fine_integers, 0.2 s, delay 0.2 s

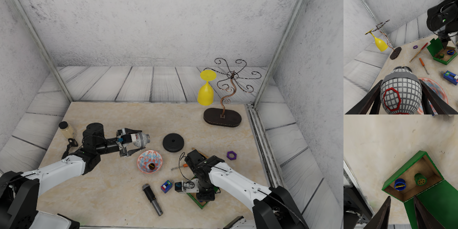R 166 -201 59, 2 -3 -100, 100 0 2, 46. L 328 62 212, 38 -90 -22, -85 -24 -47, 64. Camera -131 -80 895, 66 2 -75, 2 -100 -1
16571,-20067,5858,21980,21976,-97,4593,32779,6208,21153,14578,-16127,16444,6425

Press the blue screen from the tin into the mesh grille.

16315,-19802,5802,22027,22251,-207,4530,32778,6202,21135,14595,-16119,16409,5368
